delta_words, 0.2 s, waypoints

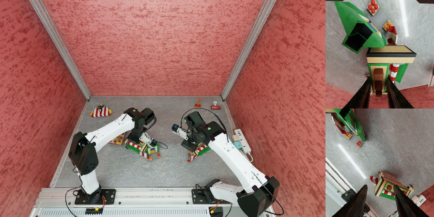R 138 699 345, -18 94 29, 51 -16 85, 56. L -135 762 386, -11 99 6, -44 0 -90, 31. Camera 893, 1 77 63, 100 -1 0

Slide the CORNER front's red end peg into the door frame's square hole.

R right 0 tipaway 0 open 1 L right 5 down 2 near 2 tipnear 1 tipright 1 close 14
